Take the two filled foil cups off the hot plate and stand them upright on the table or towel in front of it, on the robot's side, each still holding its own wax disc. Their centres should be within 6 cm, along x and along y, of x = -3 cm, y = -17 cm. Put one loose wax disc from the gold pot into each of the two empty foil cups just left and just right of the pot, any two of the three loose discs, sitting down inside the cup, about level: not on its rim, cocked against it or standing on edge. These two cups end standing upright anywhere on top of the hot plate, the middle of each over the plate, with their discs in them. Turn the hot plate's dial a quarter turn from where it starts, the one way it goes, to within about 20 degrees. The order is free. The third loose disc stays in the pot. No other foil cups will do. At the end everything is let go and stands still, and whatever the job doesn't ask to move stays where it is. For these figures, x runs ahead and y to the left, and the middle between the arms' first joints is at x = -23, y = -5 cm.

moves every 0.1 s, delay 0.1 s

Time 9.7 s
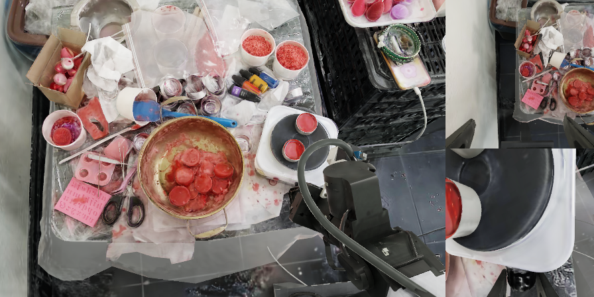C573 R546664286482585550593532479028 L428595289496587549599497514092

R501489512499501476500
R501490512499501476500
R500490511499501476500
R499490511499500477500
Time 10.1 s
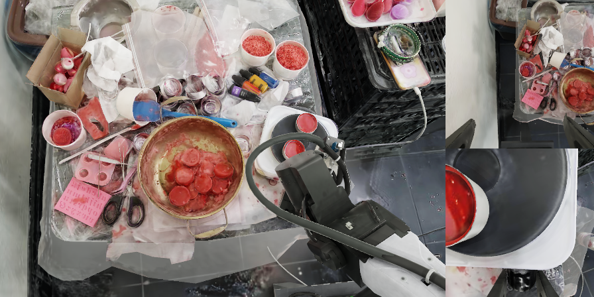C573 R545664286506591542598503478028 L428595289496587549599497514092

R498490511499500477500
R498491511499499477500
R497491511499499477500
R497492511499499477500
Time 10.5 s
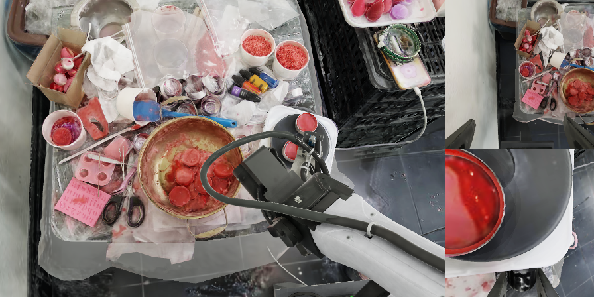C573 R545664286530589534595475479028 L428595289496587549599497514092

R496492512499499477500
R495493512500498477500
R495494512500498478500
R497494510499498479500
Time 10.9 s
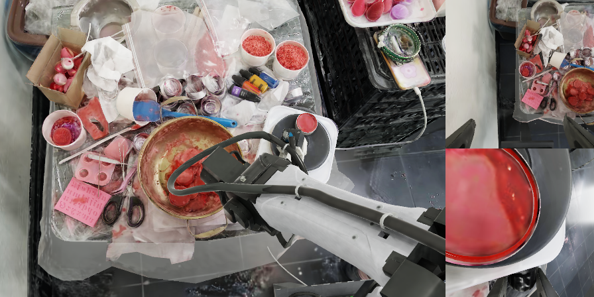C573 R544664286554580527584449483028 L428595289496587549599497514092

R499495508499498480500
R500496507500497484500
R499496507501497490500
R498496507502498495500
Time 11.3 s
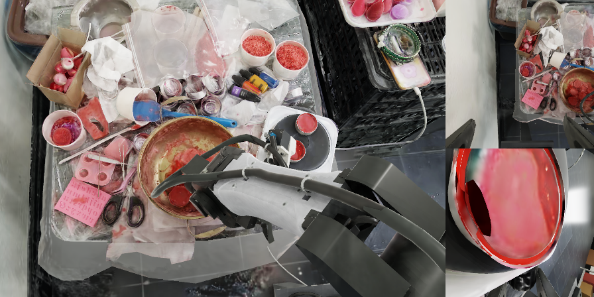C573 R544664286568569524573433486028 L428595289496587549599497514092

R498496507502498496500
R498496507502498497500
R498496507502498497500
R498496507502498498500
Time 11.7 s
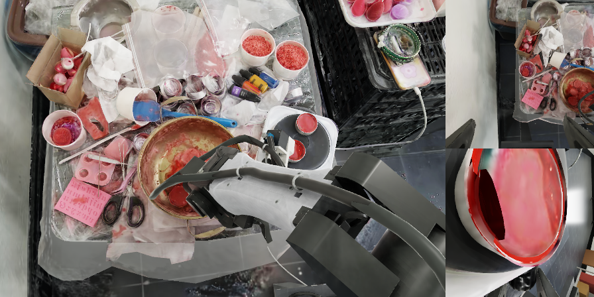C573 R544664286570568524571431487028 L428595289496587549599497514092

R498496507502498498500
R498496507502498499500
R498496507503498499500
R498497507503498500500
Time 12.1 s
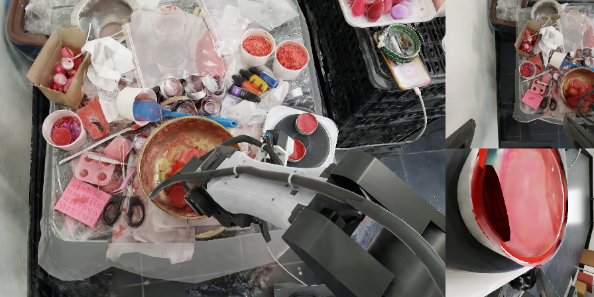C573 R544664286570567524570430488028 L428595289496587549599497514092

R498497507503499500500
R499497506503499499500
R498497506503499500500
R498497506503499500500
R499497506503499500500
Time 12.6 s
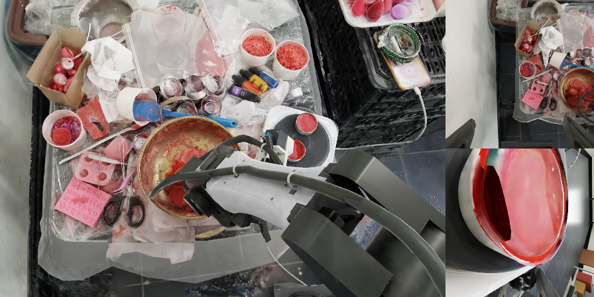C573 R544664286571567524570430488028 L428595289496587549599497514092

R499497506503499500500
R499497505
R499497504
R499498504
R499498503
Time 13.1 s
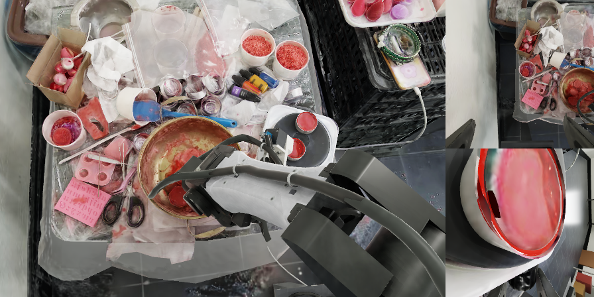C573 R544663287571566524570429488028 L428595289496587549599497514092

R499498503
R499499503
R499499503
R499499503
R499499502
R499499502
R499499502
R499499502
R499499502
R499499502
R499499502501500501514
R499499502501500501512
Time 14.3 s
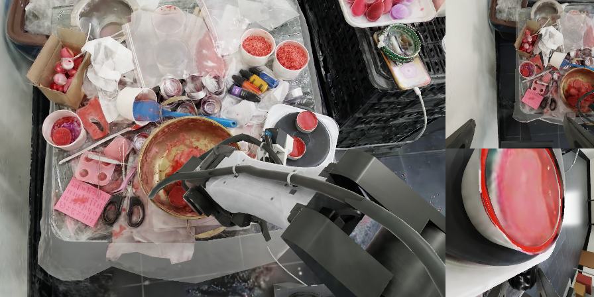C573 R543663288571565527570430487030 L428595289496587549599497514092

R502502495498501501506
R505505488494503500500
R505505487494503501500
R505505488494503501500
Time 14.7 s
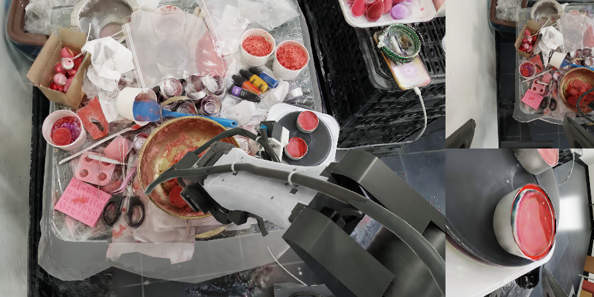C573 R542661291570564531570430485040 L428595289496587549599497514092

R501502487495503501500
R498499487495502501500
R490492487495503501500
R480486488496503502500
R482479493497501509500
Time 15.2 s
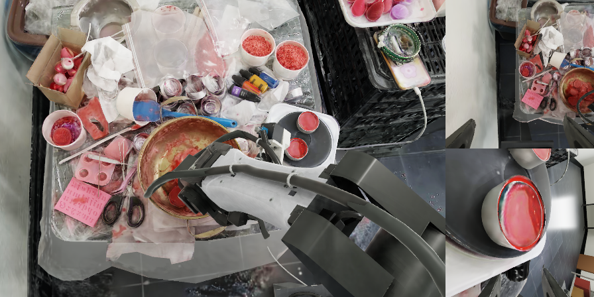C573 R542659289573562529567427488040 L428595289496587549599497514092

R493475494496500515500
R499476495493497519500
R501481495489493520500
R502492498485490519505
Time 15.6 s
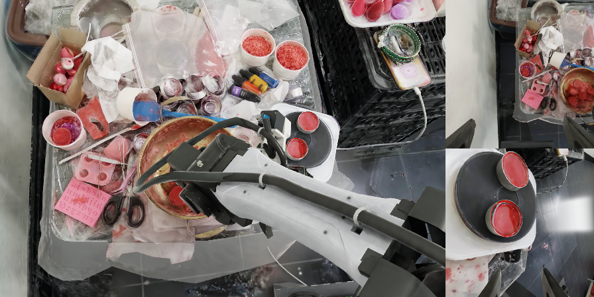C573 R539648290561572534579440487040 L428595289496587549599497514092

R501498500483487518505
R498499504483485519505
R496498505484483520500
R494496507485482521500
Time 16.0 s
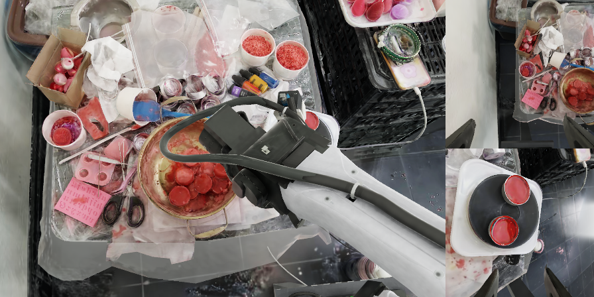C573 R540643295541584534590457497046 L428595289496587549599497514092

R491495508486480522500
R488495509486479523500
R485493511487479525500
R482497511488479526505
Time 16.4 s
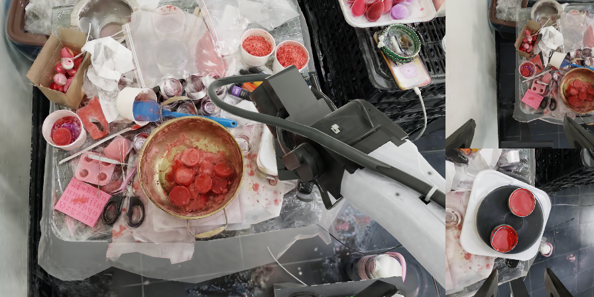C573 R543641299521593530596475511046 L428595289496587549599497514092

R480502511488479527505
R479507506491483521500
R478510504494486515500
R479513501495490511500
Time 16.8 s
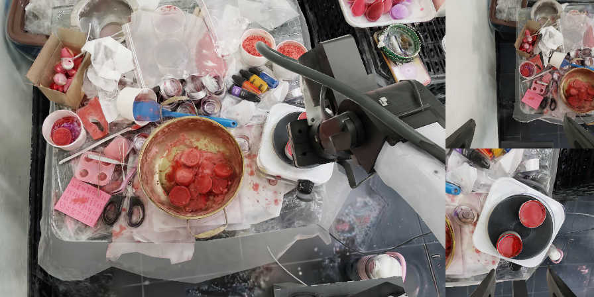C573 R542642303501597525597493524051 L428595289496587549599497514092

R484515498495493508500
R488517496494495506500
R490520493493495505500
R490521493493496505500
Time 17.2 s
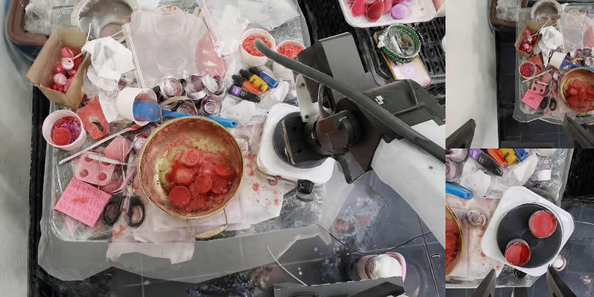C573 R539643305496596526596496528051 L428595289496587549599497514092

R490518493493496505500
R491515493494497505500
R491512493494497505500
R491512492494497505500
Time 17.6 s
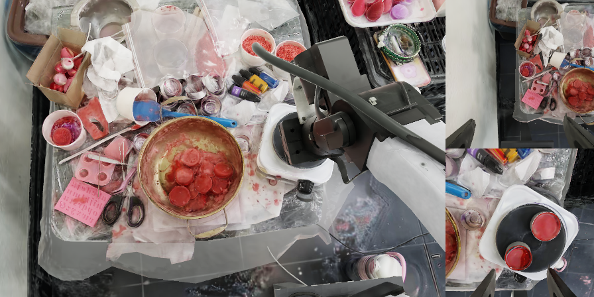C573 R539645305496597525596496529051 L428595289496587549599497514092

R491511493494497505500
R491511493494497505500
R492509494495497505500
R494505496497498504500
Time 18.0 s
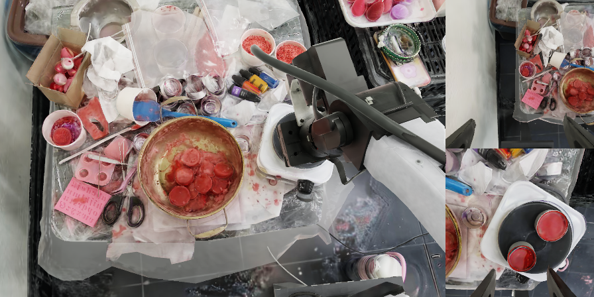C573 R538646305495597523595498530051 L428595289496587549599497514092

R496502498498499503500
hold
hold
hold
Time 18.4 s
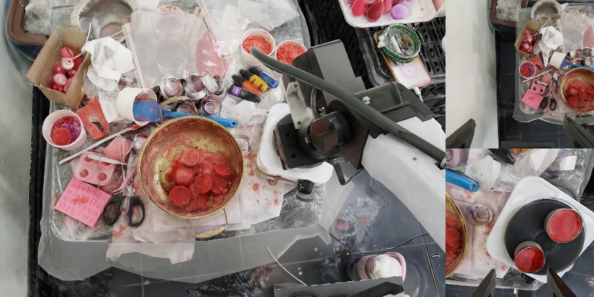C573 R537648303490598520595503532051 L428595289496587549599497514092

hold
hold
R503504503
R505508505
R505511505
